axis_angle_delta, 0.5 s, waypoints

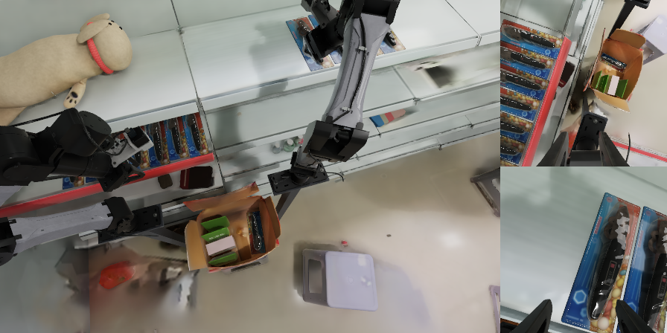R 246 -370 363, 61 7 -79, 32 -93 17, 62. L 55 162 271, 15 -40 -90, -94 -34 0, 30. Camera -233 -52 816, 37 -10 -92, -27 -96 0

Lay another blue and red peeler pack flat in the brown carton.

right position: 1.7 -6.7 1.4; rotation: 0.21 -0.26 -0.94 9.8; gripper: 6.2
left position: 0.0 0.0 0.0; gripper: 3.0
